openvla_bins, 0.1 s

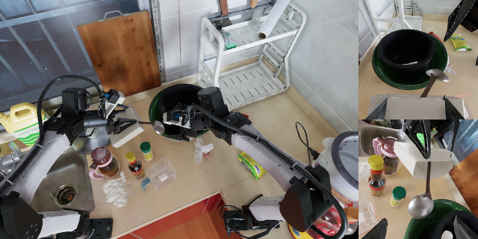R -33 18 737, -86 10 50, 0 -98 20, 78. L -175 -15 753, 83 -10 54, 44 72 -53, 60. Camera 875, -1 -55 -83

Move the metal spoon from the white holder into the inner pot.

128 128 132 117 124 134 217 128 128 128 129 128 128 138
